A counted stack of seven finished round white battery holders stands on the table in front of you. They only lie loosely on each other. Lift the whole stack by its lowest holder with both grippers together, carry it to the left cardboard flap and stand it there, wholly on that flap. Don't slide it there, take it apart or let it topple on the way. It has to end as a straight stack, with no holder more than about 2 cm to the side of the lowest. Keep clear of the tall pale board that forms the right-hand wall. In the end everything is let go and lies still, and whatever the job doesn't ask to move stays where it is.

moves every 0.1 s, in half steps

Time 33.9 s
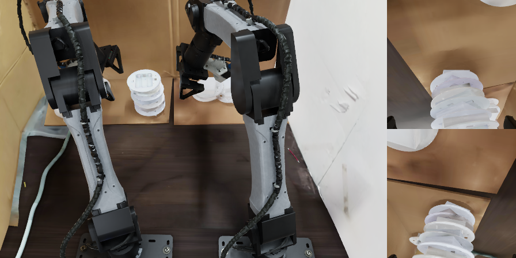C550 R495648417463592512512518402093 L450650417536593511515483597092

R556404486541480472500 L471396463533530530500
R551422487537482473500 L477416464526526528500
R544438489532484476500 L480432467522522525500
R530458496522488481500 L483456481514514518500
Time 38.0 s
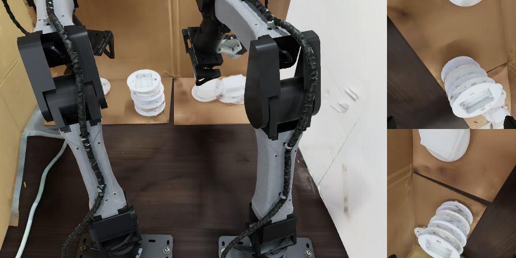C550 R503635415473592528525535410093 L447636411525595521533472590092

hold
hold
hold
hold
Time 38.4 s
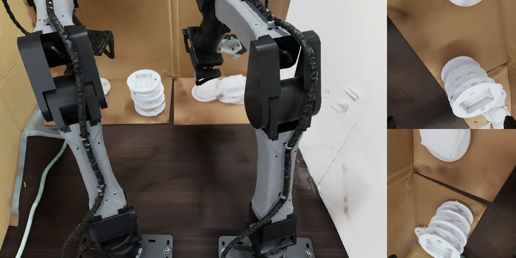C550 R503635415473592528525535410093 L447636411525595521533472590092

done
